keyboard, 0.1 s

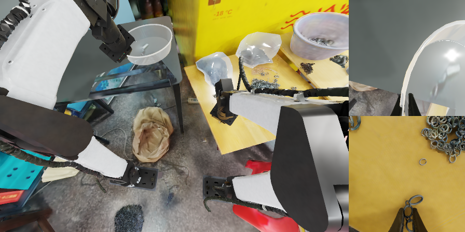R 178 534 246, 18 96 22, 77 0 -64, 14. L -224 269 418, -18 82 54, 69 -28 66, 8. Camera 548, -10 89 45, 99 11 0

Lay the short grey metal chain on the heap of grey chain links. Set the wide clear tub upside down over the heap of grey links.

R> x8 L> s1 x7
